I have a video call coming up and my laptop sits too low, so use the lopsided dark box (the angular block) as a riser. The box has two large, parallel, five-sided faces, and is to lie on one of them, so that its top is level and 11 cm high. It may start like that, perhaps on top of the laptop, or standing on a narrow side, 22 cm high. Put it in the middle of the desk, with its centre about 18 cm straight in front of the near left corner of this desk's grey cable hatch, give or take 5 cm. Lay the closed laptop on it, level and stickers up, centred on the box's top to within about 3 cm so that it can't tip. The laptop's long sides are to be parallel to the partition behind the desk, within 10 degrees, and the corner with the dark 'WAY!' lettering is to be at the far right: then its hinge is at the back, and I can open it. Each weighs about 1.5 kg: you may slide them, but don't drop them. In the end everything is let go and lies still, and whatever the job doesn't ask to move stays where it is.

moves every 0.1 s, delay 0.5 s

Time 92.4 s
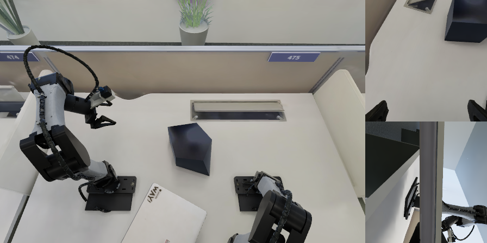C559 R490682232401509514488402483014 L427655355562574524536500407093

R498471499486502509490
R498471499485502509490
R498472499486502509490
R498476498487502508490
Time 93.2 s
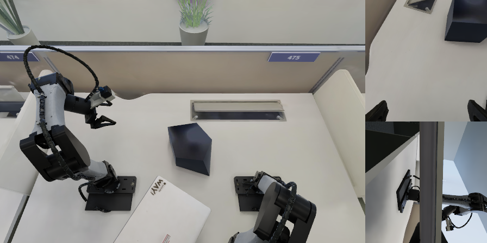C559 R489675235402505521493401490014 L427655355562574524536500407093

R499503494500496500490
R499504494502496499490
R499505494502496499490
R499505496502496499490
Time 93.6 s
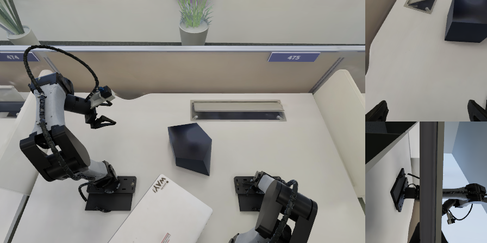C559 R489670236403501525499400499014 L427655355562574524536500407093

R499505496502497499490
R500505497502498499490
R500505499
R500505501
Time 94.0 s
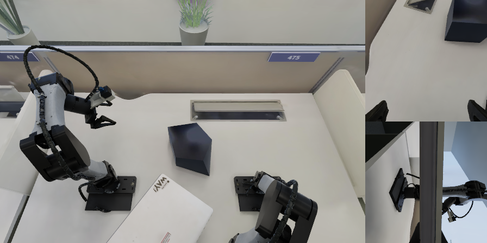C559 R489670236403500525500400501014 L427655355562574524536500407093

R500505502
R501504502
R501504502
R502500506502501498490
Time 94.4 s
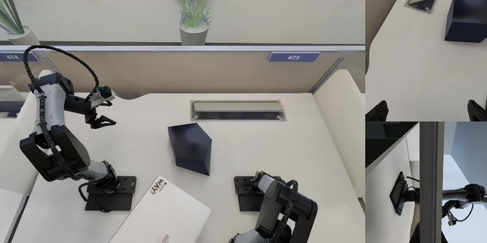C559 R489670234402500521500400501015 L427655355562574524536500407093

R503495510501502497490
R508491522501504497490
R511484534500507497490
R514479545497510499490
R515478551496513500490
R513485543497513500490
R516491544498514499490
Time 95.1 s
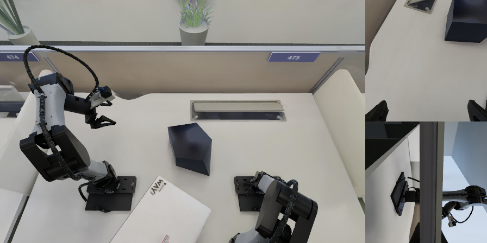C559 R490671235402503520497400497015 L427655355562574524536500407093

R518494545499515498490
R517497540500512498490
R518495544501515499490
R519495550502518499490
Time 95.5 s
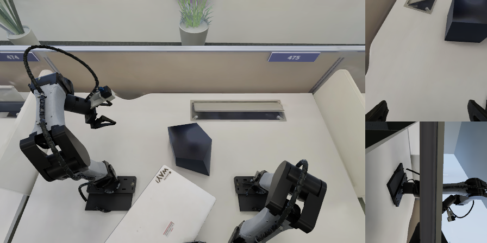C559 R493665246403504525496400500015 L427655355562574524536500407093

R518497545503517499490
R521496551503520499490
R523497555503523500490
R522499549504521499490
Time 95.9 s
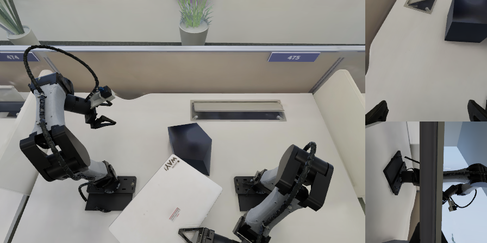C559 R496663255405506530495400503015 L427655355562574524536500407093

R524499555506525500490
R526500560508527499490
R527498564509530500490
R527493566511532501490
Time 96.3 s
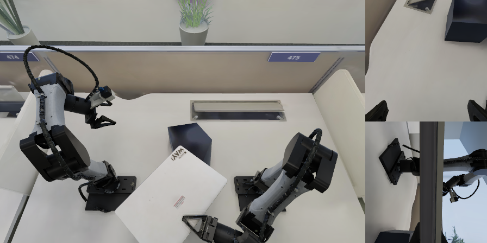C559 R499661264407508536494400507015 L427655355562574524536500407093

R524486564513533503490
R522480561515532505490
R520480563517532505490
R519485567520532504490
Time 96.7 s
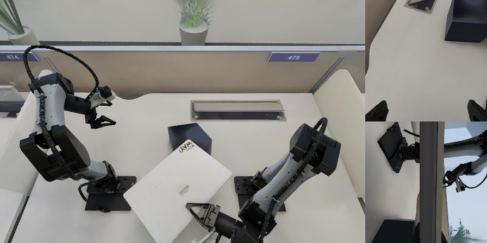C559 R503664274412515545490401513015 L427655355562574524536500407093

R516485568522530504490
R514486568523529503490
R516485554523523503490
R514486546523520501490
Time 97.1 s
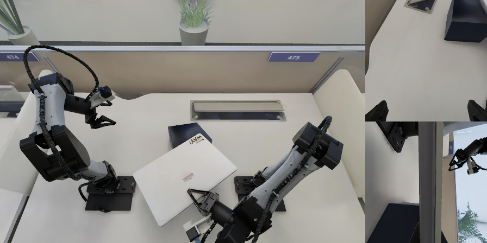C559 R503664285423523560489403522014 L427655355562574524536500407093

R512486538522517501490
R511485539521518501490
R512484537521519500490
R515482530519518500490
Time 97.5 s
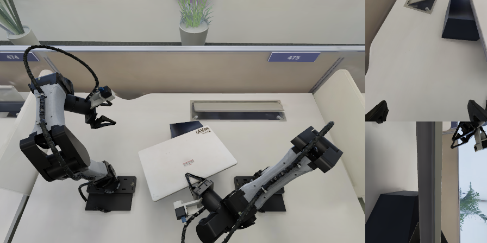C559 R501664299438523575493403524014 L427655355562574524536500407093

R516481526518518499490
R518482524518518499490
R518485524517519498490
R519488524516520498490
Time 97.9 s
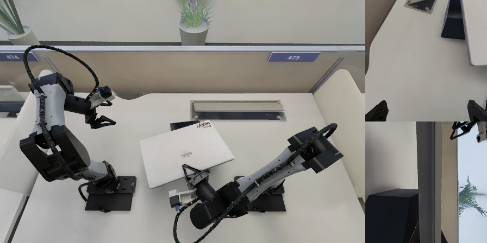C559 R498665306440520578495402521014 L427655355562574524536500407093

R519490525515521498490
R519490523514520498490
R521489520513519499490
R523490518512519499490
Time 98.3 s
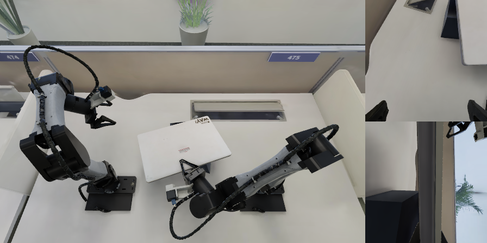C559 R496663308441516579496402518014 L427655355562574524536500407093

R524491516511518499490
R524492516511518498490
R524492516511518498490
R524492516511518498490
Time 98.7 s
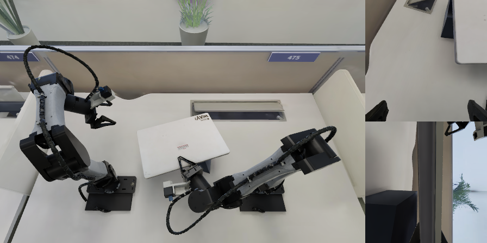C559 R494663311443514581496401515014 L427655355562574524536500407093

R524492515511518499490
R524491515510518499490
R523490514510517500490
R522488513509515501490
R518486511508514503490
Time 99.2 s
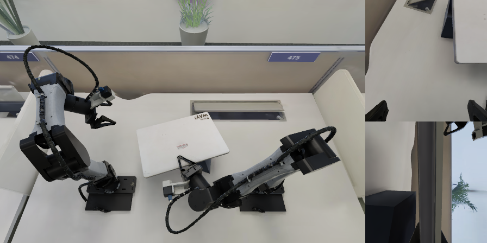C559 R494663311443514581496401514014 L427655355562574524536500407093

R517487510507513503490
R517487510507513503490
R517487510506513503490
R517487510507513503490
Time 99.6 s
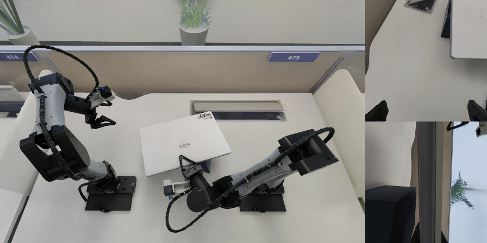C559 R496664313447513584493401511014 L427655355562574524536500407093

R516486509507512503490
R515484509507512504490
R515484509507512504490
R515485509507512504490
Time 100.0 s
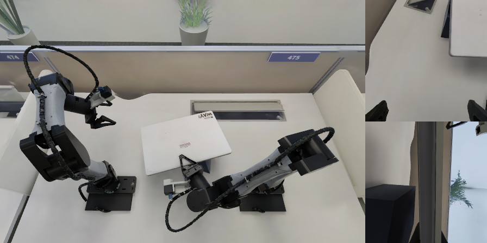C559 R496664313447513584493401511014 L427655355562574524536500407093

R515485509507512504490
R516485509507512504490
R516486510507513504490
R517487510507513503490
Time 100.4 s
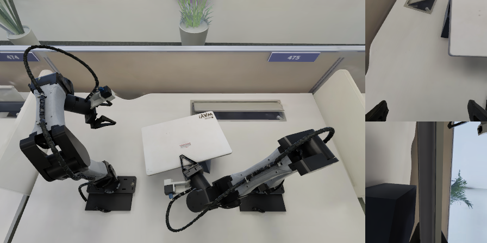C559 R496665313447513584492401511014 L427655355562574524536500407093

R517488510507513503490
R500500500500500500490
hold
hold
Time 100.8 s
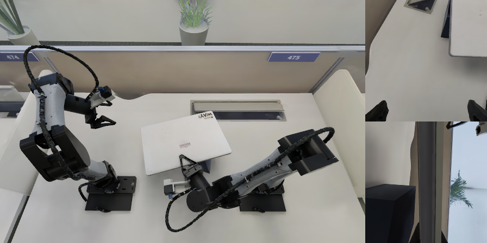C559 R496664313447513584493401511014 L427655355562574524536500407093

hold
R501499501
R501499502501500500490
R502497503502501500490
R504497505
R506498507503503501490
R508498509504504501490
R510500510504505501490
R511503511505505500490
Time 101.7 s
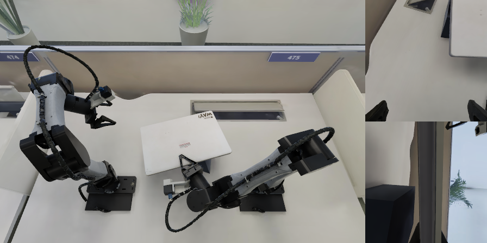C559 R495663313447512584493401510014 L427655355562574524536500407093

R511507511505505499490
R510510509504505499490
R508511508504504498490
R506512507503503498490
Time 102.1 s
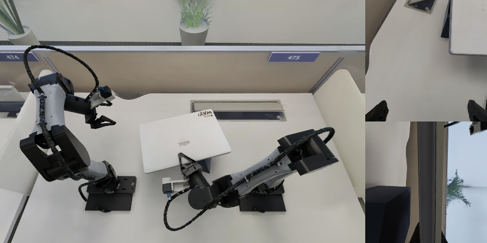C559 R496660314449509585497400508014 L427655355562574524536500407093

R505513506503503498490
R505515506503502497490
R505515506502501496490
R505515505502500495490
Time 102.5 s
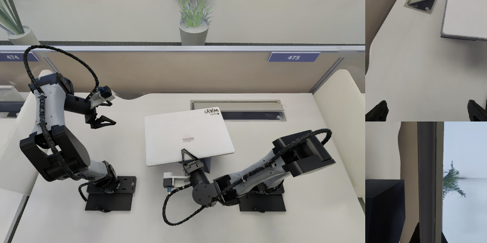C559 R498659317456503590501400504014 L427655355562574524536500407093

R504514504502499494490
R501517502503497493490
R498518501503495491490
R497517500503493490490
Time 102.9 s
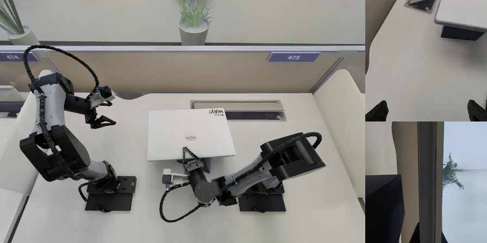C559 R500660319464500593504400502014 L427655355562574524536500407093

R496515499503492489490
R495516498503491489490
R495516498504491488490
R494514498503491490490
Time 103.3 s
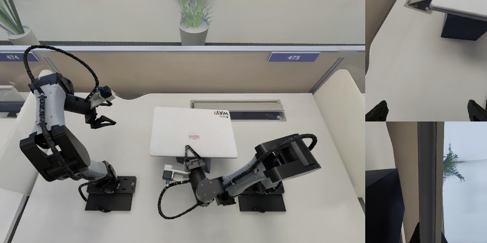C559 R502660321471500596509400503014 L427655355562574524536500407093

R491510497502491492490
R488506496501491495490
R487504496501491497490
R486501496500490499490
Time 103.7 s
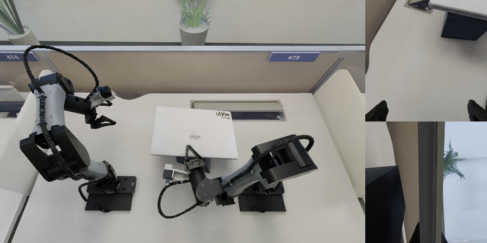C559 R503661321471500596506400502014 L427655355562574524536500407093

R487500496500491501490
R489500496499492501490
R492499497499494502490
R495499498499497502490
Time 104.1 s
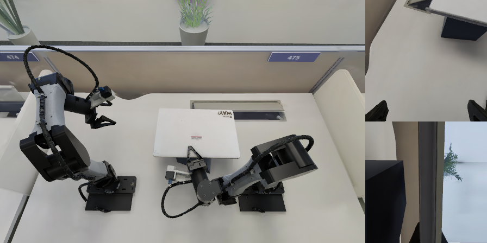C559 R504664322471500596499400500014 L427655355562574524536500407093

R498498499
R500497500
R502496501
R502496501
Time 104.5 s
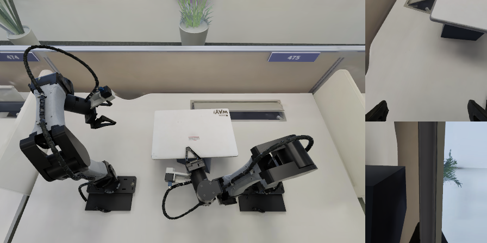C559 R501664321464501593497400500014 L427655355562574524536500407093

R502496501
R502496501
R502496501
R502496501
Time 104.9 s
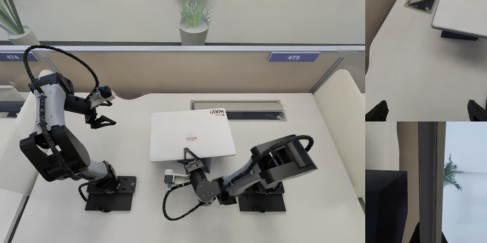C559 R500665320462501592497400500014 L427655355562574524536500407093

R501497500
R500498500
hold
R498499499
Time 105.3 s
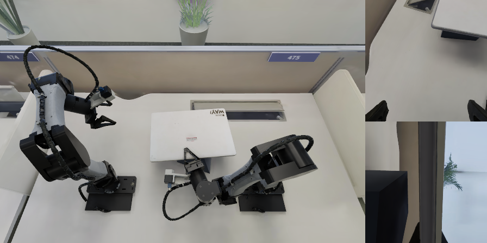C559 R500665320462501593498400500014 L427655355562574524536500407093

R497499499
R497499499
R498502498
R499506498
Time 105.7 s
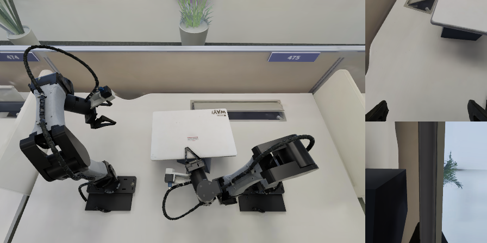C559 R501664321464501593499400500014 L427655355562574524536500407093

R500510497500498499490
R501514497
R501517497
R501520496501498498490
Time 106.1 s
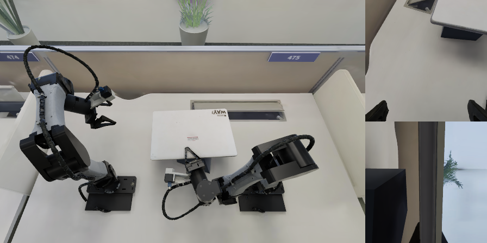C559 R501664321464501593500400501014 L427655355562574524536500407093

R502522497501498497490
R503522497501498497490
R505521499501499496490
R505522499502499496490
